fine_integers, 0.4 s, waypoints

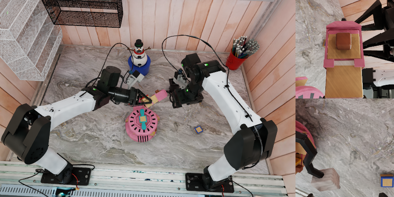R 285 -170 174, 3 19 -98, 37 -91 -17, 65. L 279 -27 191, -3 -95 -32, -34 -29 89, 31. Camera -91 -30 853, 50 1 -86, 4 -100 2
28460,-16990,17382,-29028,-5533,-934,6483,27883,-2691,19081,18721,-3505,2022,3092

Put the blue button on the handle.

26622,-25276,14058,-28861,5104,2146,6556,28035,-2063,17802,19055,-3316,2045,1826
